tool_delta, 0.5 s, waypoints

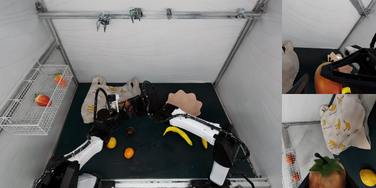R -51 653 488, -67 48 56, 37 88 -31, 49. L -58 649 486, 61 2 79, 71 -46 -53, 68. Camera 902, 0 76 65, 100 -1 0

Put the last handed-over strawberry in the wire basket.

R500500500500500500493 L500499501500500500486
